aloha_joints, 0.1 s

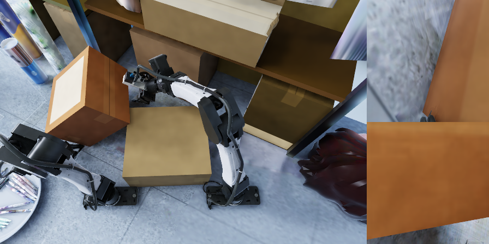R joints 34 117 88 -15 -35 -43, 387 155 144, 16 82 -56, 98 -5 21, 64. L joints 71 100 41 -45 53 32, 193 377 29, 71 -40 -58, 37 -50 78, 0. Camera -171 -35 890, 49 -1 -87, -1 -100 1
[1.235, 1.753, 0.723, -0.794, 0.931, 0.563, 0.00, 0.599, 2.044, 1.540, -0.262, -0.613, -0.754, 0.70]

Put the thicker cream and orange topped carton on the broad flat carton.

[1.235, 1.753, 0.723, -0.794, 0.931, 0.563, 0.00, 0.596, 2.061, 1.520, -0.206, -0.654, -0.738, 0.70]
